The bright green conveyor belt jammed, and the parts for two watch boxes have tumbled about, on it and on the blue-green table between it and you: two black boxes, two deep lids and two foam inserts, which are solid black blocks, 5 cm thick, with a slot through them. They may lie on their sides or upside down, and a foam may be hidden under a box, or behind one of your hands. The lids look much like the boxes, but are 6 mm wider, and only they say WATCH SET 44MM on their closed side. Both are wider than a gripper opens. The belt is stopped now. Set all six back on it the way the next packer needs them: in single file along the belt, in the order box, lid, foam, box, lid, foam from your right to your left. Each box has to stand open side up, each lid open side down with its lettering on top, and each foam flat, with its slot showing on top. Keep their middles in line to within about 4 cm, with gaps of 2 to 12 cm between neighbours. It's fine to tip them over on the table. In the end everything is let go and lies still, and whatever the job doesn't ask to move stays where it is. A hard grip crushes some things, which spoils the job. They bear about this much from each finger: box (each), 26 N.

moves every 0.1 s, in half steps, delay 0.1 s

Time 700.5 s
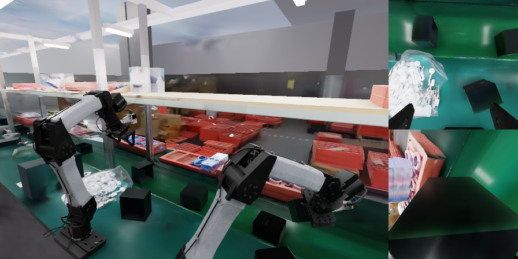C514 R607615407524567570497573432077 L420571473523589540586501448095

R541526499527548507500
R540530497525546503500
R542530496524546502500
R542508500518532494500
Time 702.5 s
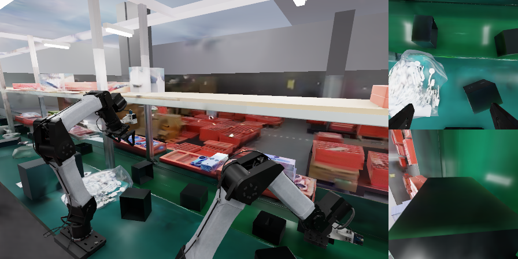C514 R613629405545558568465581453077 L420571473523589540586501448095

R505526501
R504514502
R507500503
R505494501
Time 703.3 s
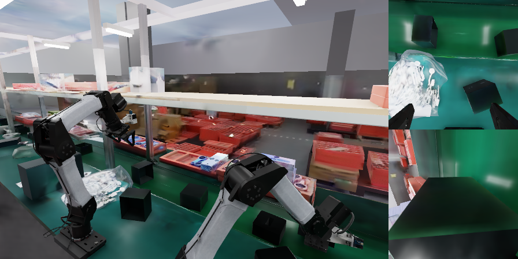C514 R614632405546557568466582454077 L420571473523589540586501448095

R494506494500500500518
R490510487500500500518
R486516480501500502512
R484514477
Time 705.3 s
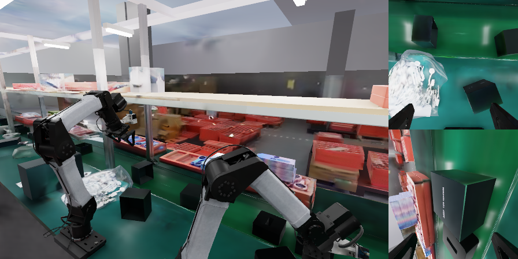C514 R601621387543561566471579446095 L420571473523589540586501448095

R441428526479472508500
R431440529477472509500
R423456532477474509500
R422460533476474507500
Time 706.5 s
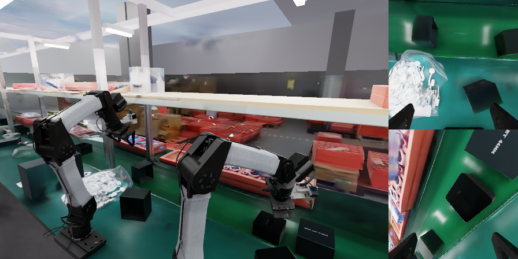C514 R573608411519580557502558419095 L420571473523589540586501448095

R416498534475478497500
R417496533474478495500
R420494534474478492500
R423488532476478491500
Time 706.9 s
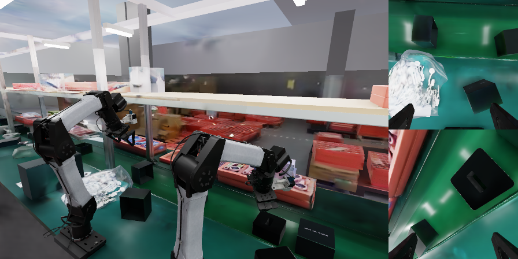C514 R560610420512586550515548414095 L420571473523589540586501448095

R429482533477478488500
R432478534478478487500
R433482536477478488500
R432490534475478489500
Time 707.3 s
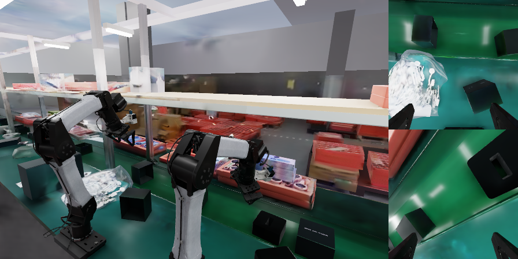C514 R548608430511589545531540414095 L420571473523589540586501448095

R433498533473478490500
R434506530472478491500
R435508527471480490500
R436508529472478489500
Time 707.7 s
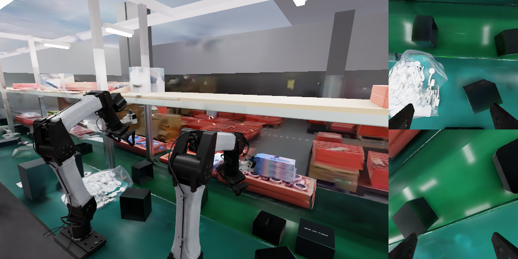C514 R537608440510592538546530417095 L420571473523589540586501448095

R436510526473478486500
R439512527473478486500
R441516526474476483500
R442518528474476483500
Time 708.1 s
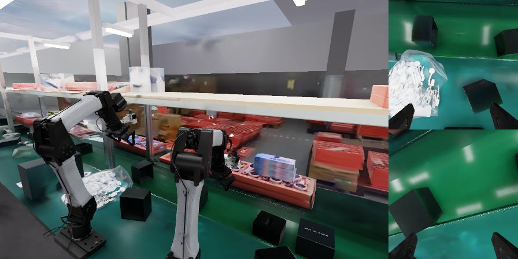C514 R525610449512594532560519422095 L420571473523589540586501448095

R443522525473474481500
R445524526474474480500
R447528525475474478500
R447530525475472478500
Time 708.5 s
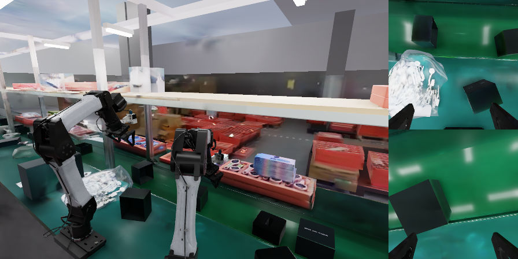C514 R514614457515595526572507431095 L420571473523589540586501448095

R448530526475472478500
R451530527475472478500
R457528521475474478500
R463524513478476478500
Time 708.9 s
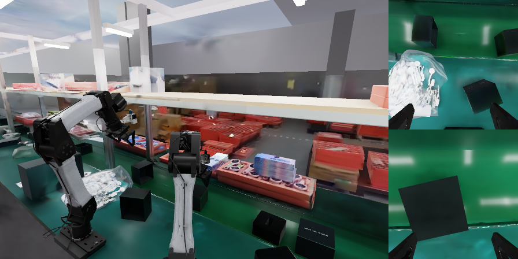C514 R504620466520595523583496444095 L420571473523589540586501448095

R473520505479480480500
R488510491482488485500
R492508491483490487500
R496508489484490489500
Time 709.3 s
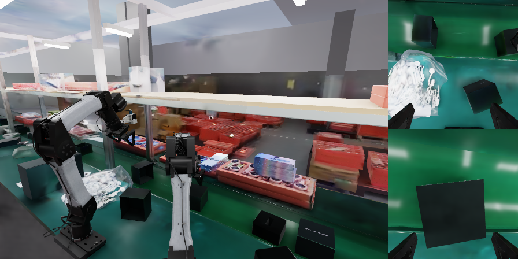C514 R499622470524595521587489452095 L420571473523589540586501448095

R493508492484490489500
R491510489484490489500
R493510488484492489500
R494510485485494490500
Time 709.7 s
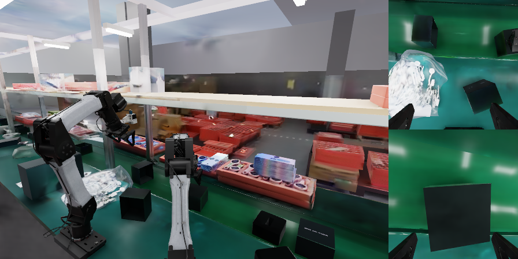C514 R496624472526595520589485456095 L420571473523589540586501448095

R495508487485494490500
R495508487485494490500
R498506485486494492500
R502504480486496492500
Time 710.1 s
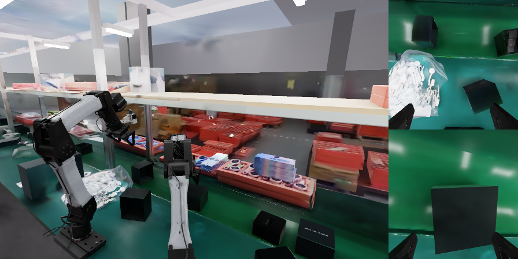C514 R494625474527594520590483459095 L420571473523589540586501448095

R507502477487498494500
R508502479489500493500
R507502480489500493500
R507502480490500494500
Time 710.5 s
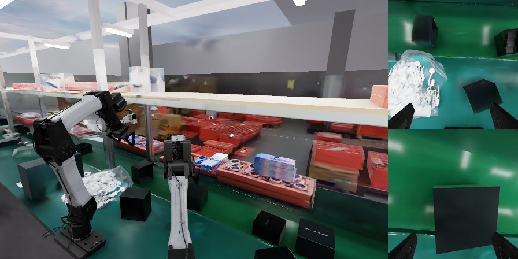C514 R494624474528594519590482460095 L420571473523589540586501448095

R505502481491500496500
R502502485492500498500
R501502490
R500502496
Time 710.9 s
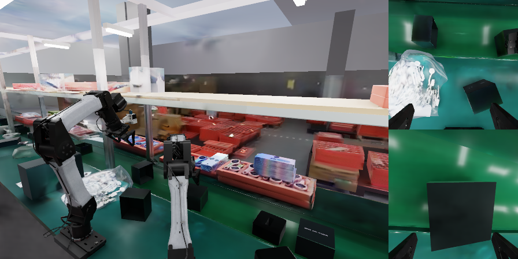C514 R495625471529594515589479460095 L420571473523589540586501448095

hold
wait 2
R498510508
R498520515
R509536518
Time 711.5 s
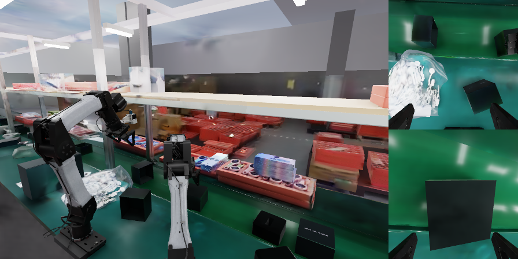C514 R495626472529595514589478461095 L420571473523589540586501448095

R517548518
R519552505501500502500
R515556494499500503500
R514540489
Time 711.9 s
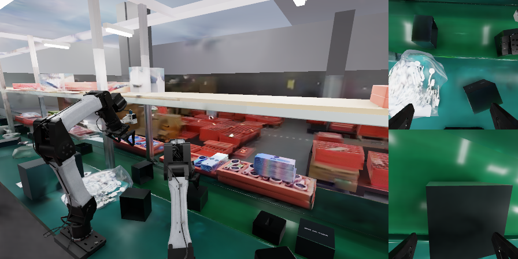C514 R495634471531594512590475463094 L420571473523589540586501448095

R513518495504502507500
R516516495504504514500
R516514495504504519500
R522508494506504526500
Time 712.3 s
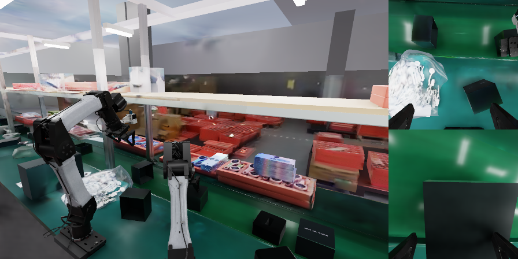C514 R495634471529594515590478463094 L420571473523589540586501448095

R525504492508506533500
R532502490510506540500
R531502489512506544500
R532502488515504549500
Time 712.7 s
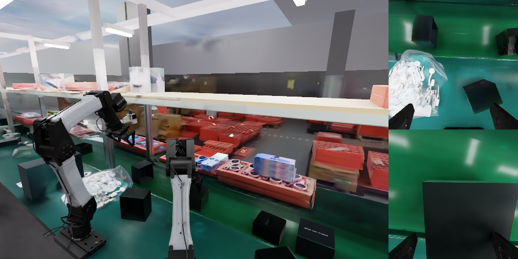C514 R498631470516597520592492461094 L420571473523589540586501448095

R531500489517502555500
R527500491520500560500
R519500493524498563500
R509498495527496565500
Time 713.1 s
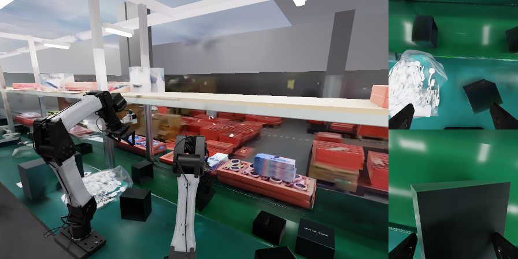C514 R509630466497596526589515456094 L420571473523589540586501448095

R503492498530494566500
R505494497530492566500
R507492496532492565500
R506494494533492564500
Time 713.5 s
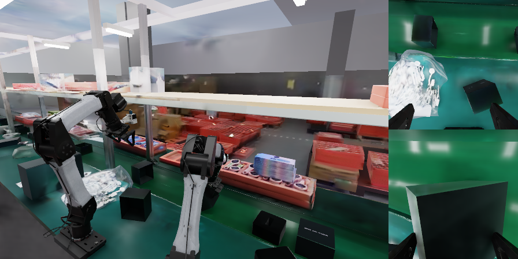C514 R514630464471588537580543458094 L420571473523589540586501448095

R509494495534494561500
R510494494534494557500
R513494495534494557500
R523484496534498541500
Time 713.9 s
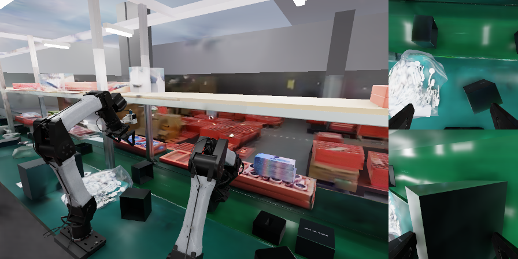C514 R519631462452574547565566463094 L420571473523589540586501448095

R530476496533502527500
R533458489535510512500
R533442485539518502500
R539414484544526495500
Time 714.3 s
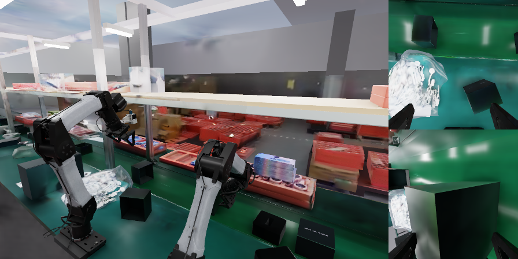C514 R523632459447564556556576467095 L420571473523589540586501448095

R553392487544536488500
R546398507541526487500
R533420515532516490500
R520448518523506496500
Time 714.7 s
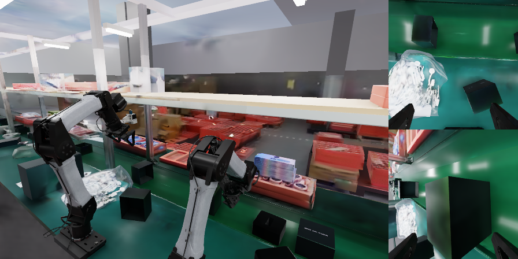C514 R529622456459557571556577469095 L420571473523589540586501448095

R511470507515504498500
R507472503512502500500
R505474501512502500500
R505472501511500498500
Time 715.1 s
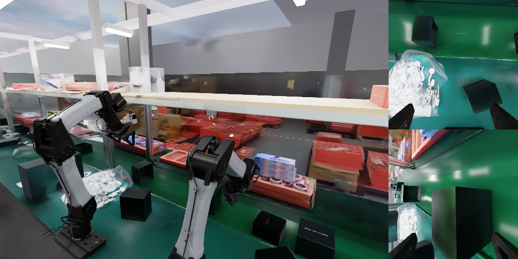C514 R530622457461556573555578470095 L420571473523589540586501448095

R503474501509500499500
R498478501507498500500
R496488500
R496498500
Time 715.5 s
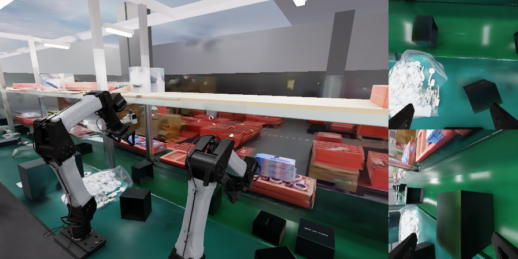C514 R530618458461553575556578473095 L420571473523589540586501448095

R497504499
R499504498
R499504498
R499504498
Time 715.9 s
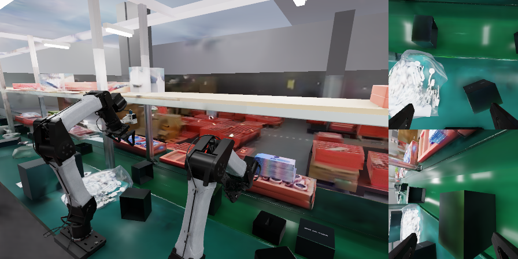C514 R530618457461553575555579474095 L420571473523589540586501448095

R499504498
R499504498
R499504498
R499504498
R499504498
R501504497
R500504500
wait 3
R497500502490498487500 L500518523507500500500
R493496504479496477500 L500536547515502498500
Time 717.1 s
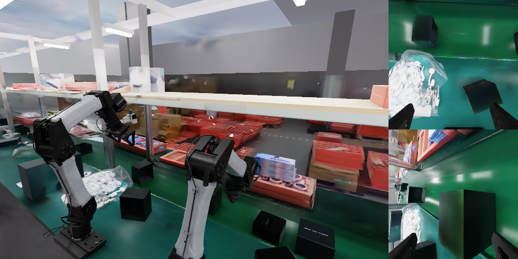C514 R530619457461554575555579473095 L420571474523588541586501448095

R491494508472496465500 L501550567521502497500
R487492513468494458500 L500546582528502497500
R481502507463494457500 L503534591534504494500
R484506500460496456500 L507530594535506496500
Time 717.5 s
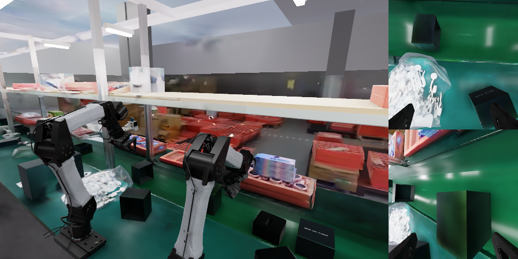C514 R527617459468568566568565465095 L419584482522587545586504449095

R488510500460498456500 L505528595532506495500
R491518496457498456500 L508530595527506498500
R492522498457498456500 L506538596519506500500
R492528495455498457500 L506544592513506502500
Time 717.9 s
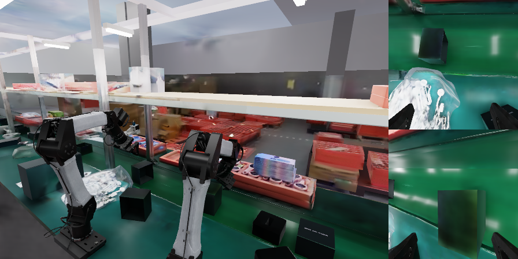C514 R524615461482583553580544459095 L419590494523582553585509448095

R494528494455498457500 L504548589507506503500
R496524493455500457500 L502550585502506503500
R496520493456500454500 L503548582496506505500
R495516491456500454500 L502540585491506505500
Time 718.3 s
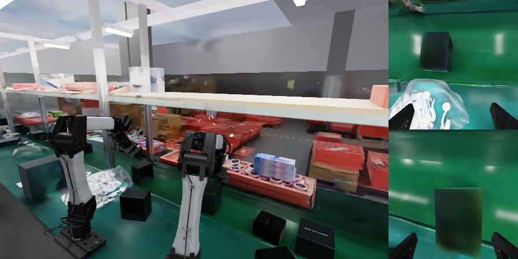C514 R521617463497593537588520456095 L418602506521585549584510447095

R502516487466502467500 L503532587487506505500
R510514482475504478500 L502538581480506505500
R515514479483506487500 L499546564472506507500
R516510488489506490500 L496550544469506507500
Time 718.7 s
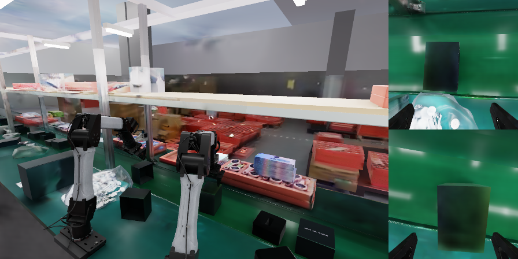C514 R519618462507597525590504457095 L419607522519589543583509445095

R512508497493504492500 L495544526469504507500
R512508500496504493500 L494532506477504504500
R507506500497504495500 L494526501479502503500
R504504500 L494524501480502502500
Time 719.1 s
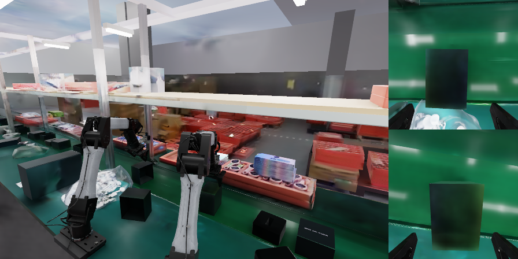C514 R520618462510597523590501456095 L419612526517593533582505443095

L494524510480502502500
L494528506483502503500
L494528501483502503500
L495526499483502503500
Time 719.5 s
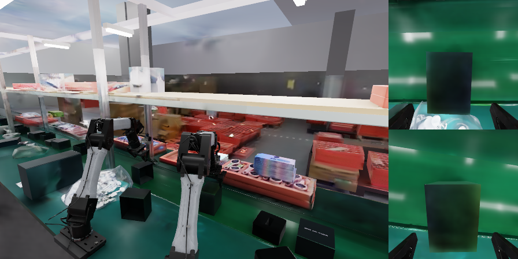C514 R521619461511597522589500455095 L419615529516595528582503443095

L495522503485502502500
L493524504485502502500
L492522498485502502500
L493520492488502503500
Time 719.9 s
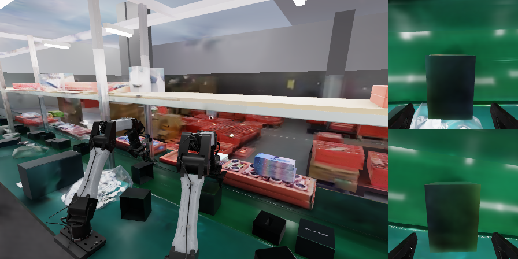C514 R521619461511597522589500455095 L419616532515596524581502442095

L493516488489502502500
L494512490491500501500
L495512491493500500500
L496512493494500501500
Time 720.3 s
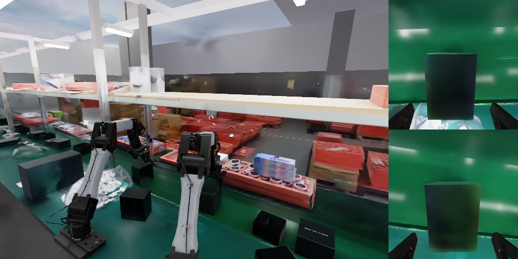C514 R521619461511597522589500455095 L419617531515596522581501442095

L495512496
L498510497
L497506499
hold
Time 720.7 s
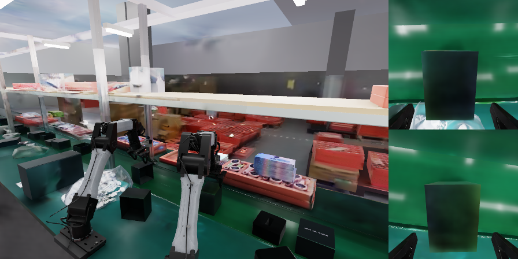C514 R521619461511597522589500455095 L419618530514597519581500442095

hold
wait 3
R500510507 L503508510
R503518512 L506516518
R505536520 L508534525
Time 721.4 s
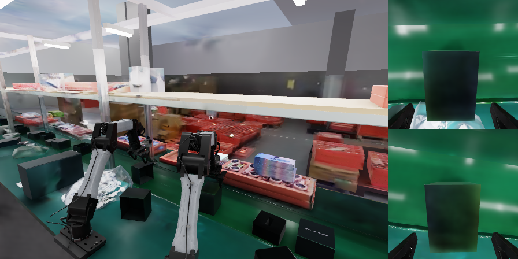C514 R521619462511597522589500455095 L419619532514597520581500442095

R509550527 L512550528
R510558529 L514558524
R509558527 L517556525
R507542519 L514538520
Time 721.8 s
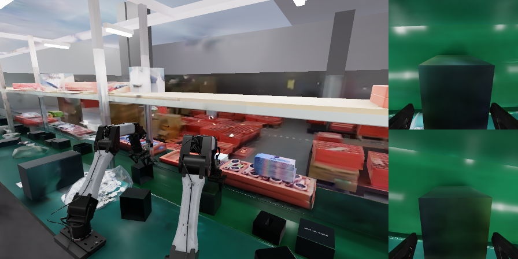C514 R522627466511597521589500455095 L419627535514597518581499442095

R503526505 L510522508
R500516493 L507516496
R500510488 L506512490
R501502490 L505502492
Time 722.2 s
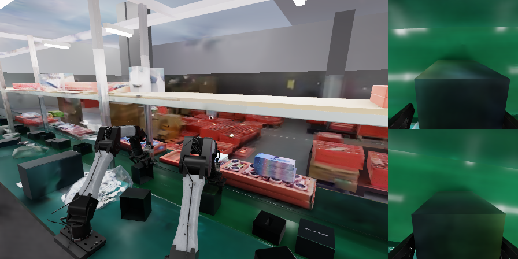C514 R522632466511597521589499455095 L419631535514598517581499442095

R501492495503498498495 L506486499506500499495
R501488497503498498495 L507480500506500499495
R501488497503498498493 L507480500506500499493
R501486497504498500493 L507478500506500499493
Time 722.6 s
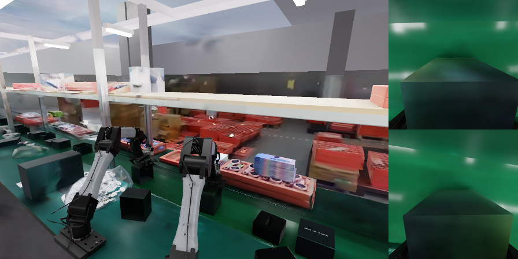C514 R522632465511597520589499455088 L419633535514598517581499442088

R501486497504498500493 L507478500506498499493
R501486497504500500493 L506478499506500499493
R502482499504500500493 L505478501506500499493
R503482501504500500493 L504482502504500500493
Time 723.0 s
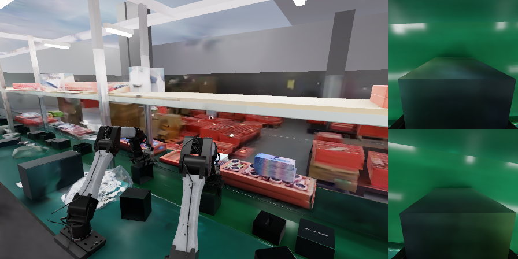C514 R521632465511597521589499455077 L420631535514597519581499442077

R503482501502500499495 L504486502502500499495
R502484499 L500488500
R502470499 L500470500
R501450502 L501452502
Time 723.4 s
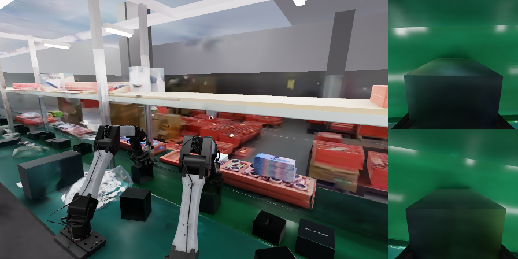C514 R522630465511597522590500455075 L420628535514597520581500442075

R502454503 L501460502
R502472499 L500486496
R499494491 L496514486489500502500
R499498491 L499518487489500502500
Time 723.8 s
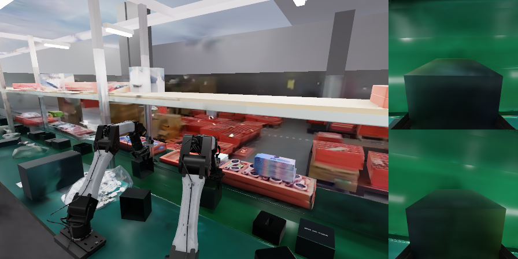C514 R522624466512597523590500455075 L420621536515596523581501442075

R499498494 L499518491493500500500
R500498496 L500516496
L499516498
R501496502 L501516497
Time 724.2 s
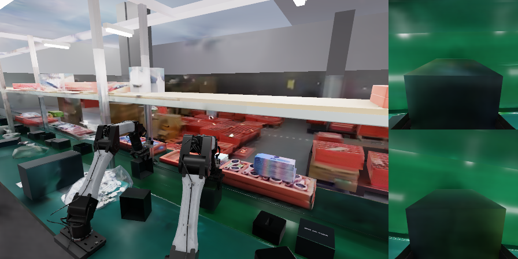C514 R522625465511597522590500455075 L420622535515597521581501442075

R501496502 L499514498
L500514500
L500512500
L500508500
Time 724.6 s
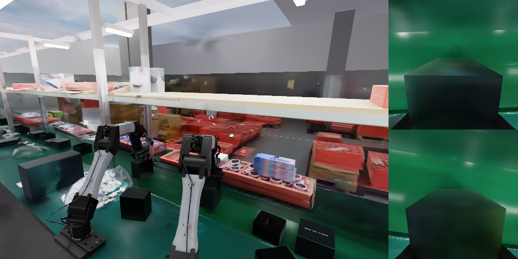C514 R522624465511597522590500455075 L420623535515597520581500442075

hold
L501496502
L501496502
L499496503
L499496503
L501496502
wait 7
R522490487 L523498484498498497500
R544476472 L546498468496498493500
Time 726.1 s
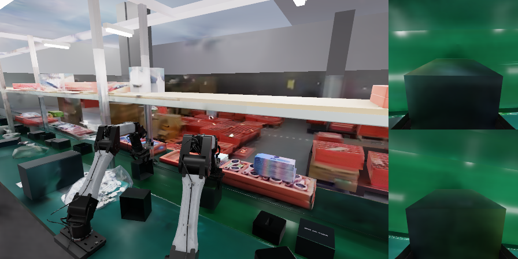C514 R522624465511597522589500455075 L420624535515597519581499442075

R562464460 L567498453492500491500
R569452452 L578486444495500487500
R564446450 L580472447498498485500
R557446452500494500500 L575466450500496484500
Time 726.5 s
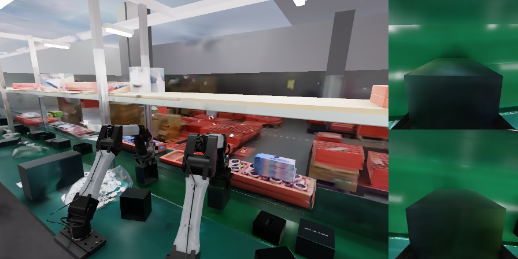C514 R534619459512597521588499452075 L431627526519598512581492441075

R554446454500492500500 L575470453500496484500
R556444457501492502500 L573478451498496485500
R556442457503492501500 L574482449496496486500
R556440457503492501500 L576482448496496486500
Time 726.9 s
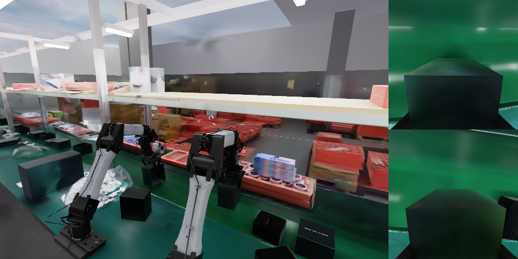C514 R545613452512597521588500452075 L443626519525596509580485442075

R555444456503494501500 L574478449495494484500
R555448456505498501500 L574478449495494484500
R554456454507502503500 L573478447495494484500
R554460454509506504500 L573478447495496484500
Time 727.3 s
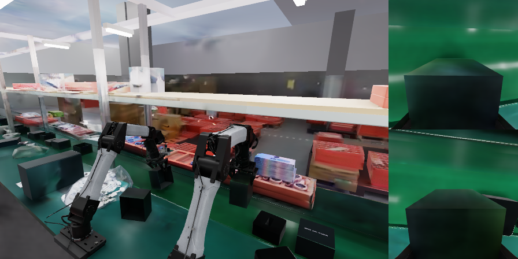C514 R557607444512597522586501450075 L455626511530595506580478444075

R556462457514512503500 L572480445495496484500
R560462460518516503500 L573480447497496483500
R561464461521522504500 L573480447494496482500
R565470464525526503500 L574478449494494482500
